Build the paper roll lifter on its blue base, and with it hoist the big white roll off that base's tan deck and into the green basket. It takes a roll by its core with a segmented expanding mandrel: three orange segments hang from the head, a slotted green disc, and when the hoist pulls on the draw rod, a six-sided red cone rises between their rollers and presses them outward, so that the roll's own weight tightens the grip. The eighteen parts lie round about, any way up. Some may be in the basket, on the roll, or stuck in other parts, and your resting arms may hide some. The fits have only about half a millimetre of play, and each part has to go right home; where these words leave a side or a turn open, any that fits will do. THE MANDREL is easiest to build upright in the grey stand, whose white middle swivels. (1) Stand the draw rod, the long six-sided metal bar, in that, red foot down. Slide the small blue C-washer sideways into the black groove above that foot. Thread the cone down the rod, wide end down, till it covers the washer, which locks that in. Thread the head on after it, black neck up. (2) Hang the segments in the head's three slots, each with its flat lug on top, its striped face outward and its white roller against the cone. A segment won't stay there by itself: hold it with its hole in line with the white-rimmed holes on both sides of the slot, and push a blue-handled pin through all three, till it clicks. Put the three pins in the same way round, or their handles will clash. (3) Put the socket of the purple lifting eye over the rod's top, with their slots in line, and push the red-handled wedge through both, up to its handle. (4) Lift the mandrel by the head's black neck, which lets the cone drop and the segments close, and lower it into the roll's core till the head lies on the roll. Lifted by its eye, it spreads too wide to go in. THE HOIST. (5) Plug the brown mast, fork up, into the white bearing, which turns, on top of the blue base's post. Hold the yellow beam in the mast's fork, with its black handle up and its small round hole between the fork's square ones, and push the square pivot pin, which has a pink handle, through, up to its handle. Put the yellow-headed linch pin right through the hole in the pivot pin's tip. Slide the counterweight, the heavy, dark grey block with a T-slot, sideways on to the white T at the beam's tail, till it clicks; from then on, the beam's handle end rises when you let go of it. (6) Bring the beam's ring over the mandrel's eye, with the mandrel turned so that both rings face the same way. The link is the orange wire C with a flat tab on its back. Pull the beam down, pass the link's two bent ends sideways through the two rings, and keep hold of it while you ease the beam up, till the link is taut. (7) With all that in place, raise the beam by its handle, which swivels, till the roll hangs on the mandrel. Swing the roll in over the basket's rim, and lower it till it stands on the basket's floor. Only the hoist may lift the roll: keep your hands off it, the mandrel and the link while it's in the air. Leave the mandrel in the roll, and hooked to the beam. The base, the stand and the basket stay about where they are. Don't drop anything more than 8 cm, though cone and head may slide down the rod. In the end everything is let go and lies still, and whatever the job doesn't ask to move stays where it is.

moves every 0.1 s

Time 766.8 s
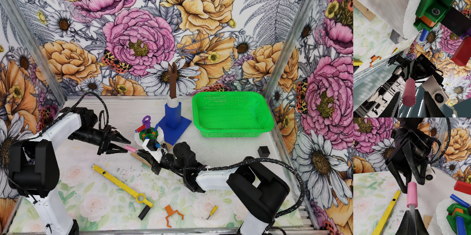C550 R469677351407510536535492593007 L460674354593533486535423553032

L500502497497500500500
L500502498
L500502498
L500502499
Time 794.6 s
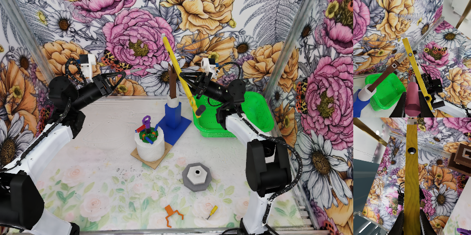C550 R507622395408472528483591537020 L462615389580483558530429437015

R505502507506499501490
R504499504507500501490
R505501502505500501490
R505500499504500500490
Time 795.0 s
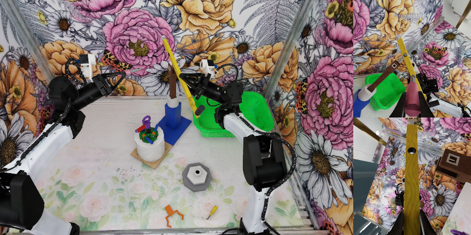C550 R507626398408471528483591537020 L462615389580483558530429437015

R505500498503500500490
R505502499
R505505499501500500490
R504507500
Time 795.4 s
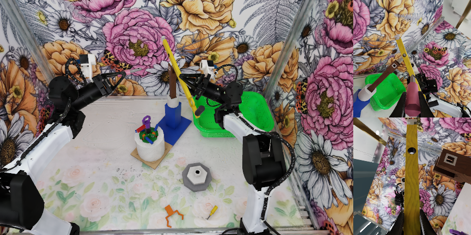C550 R507627399408471528482591537020 L462615389580483558530429437015

R505509500500501500490
R505507499
R505505499
R505502499
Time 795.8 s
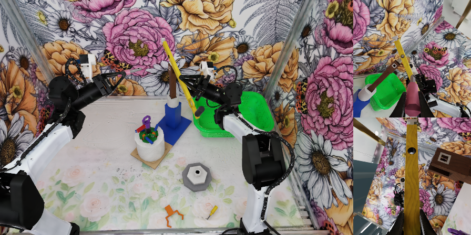C550 R507628399408472528483592536020 L462615389580483558530429437015

R505502499
R505502499
R505502499
R504501499
R503500499
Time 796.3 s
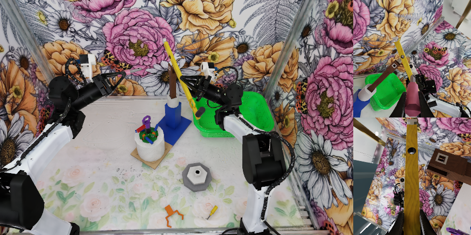C550 R508629399409471529483592536020 L462615389580483558530429437015

R501499498
hold
hold
hold
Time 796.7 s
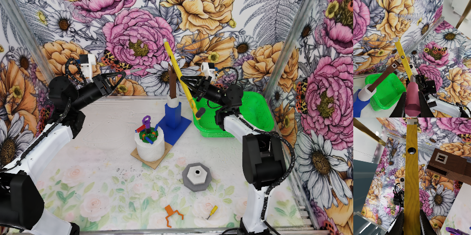C550 R508629399409471529483591537020 L462615389580483558530429437015

L504496511505498499490
L509491521510496498490
L516501530509496498490
L522515537505497499490
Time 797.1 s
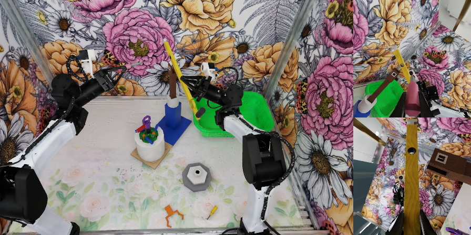C550 R508629399409471529483591537020 L463613394578477559531433433015

L522524532
L523527530499500501490
L522524527
L521520523501500501490
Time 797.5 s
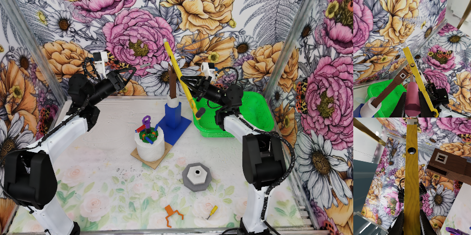C550 R508629399409471529483591537020 L469621402578479559532432434015

L521521519499501501490
L520521515498502501490
L519518512498502501490
L518518511497502502490
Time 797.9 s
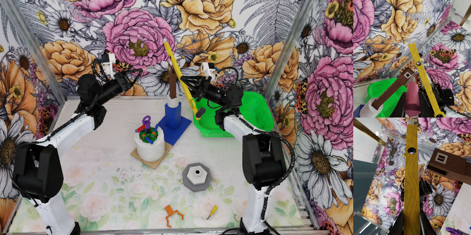C550 R508629399409471529483591537020 L473625406578480559531430435015

L516517510497502502490
L514516509497502502490
L514518508497502502490
L515520508496502502490
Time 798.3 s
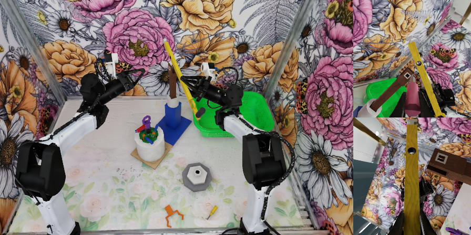C550 R508629399409471529483591537020 L475625406579480558530430435015

L517520508496503502490
L517519508496503502490
L514517507497502502490
L511517506497502502490
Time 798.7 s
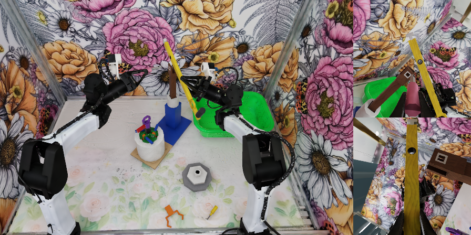C550 R508629399409471529483591537020 L477626407580481557530430435015

L510516506497501502490
L509516506497501502490
L509516506497501502490
L509516506497501502490
L508515505497501502490
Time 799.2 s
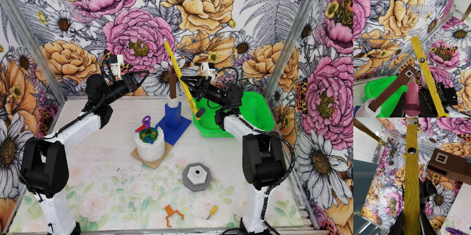C550 R508629399409471529483591537020 L479629408581482557530429436015

L505510504
L501503502
L499498500
L499497499
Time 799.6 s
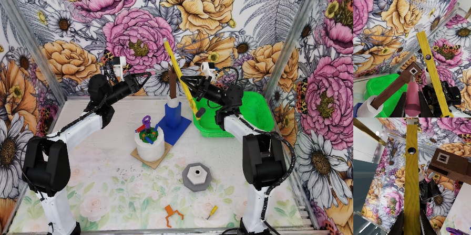C550 R508629399409471528483591537020 L480631408581484557530429437015

L499498499
L499498499
L499498499
L499498499
L499498499
L499498499
L499498499
L499498499
L500498499
L500498499
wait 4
R501503501
R502506501
R502507501
R502507501
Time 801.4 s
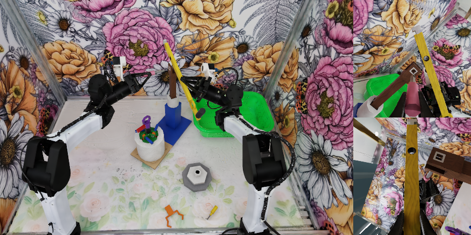C550 R508630399409472529483592536020 L480631408581484557530429437015

R502505501
R502505501
R502506501
R501507501500499500490
